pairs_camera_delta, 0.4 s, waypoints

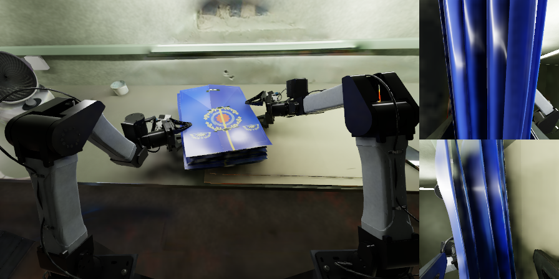R 167 -115 743, -90 3 44, 34 68 65, 91. L -77 -30 668, 91 -25 34, 7 -71 -70, 61. Camera 554, -5 -66 -75

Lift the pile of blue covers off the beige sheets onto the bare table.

R: position x=-2 y=+1 z=+3 rotation rx=-0.2 ry=+0.3 rz=+0.1 grip=+1 | L: position x=+1 y=+0 z=-2 rotation rx=+0.5 ry=+0.7 rz=+0.4 grip=-3
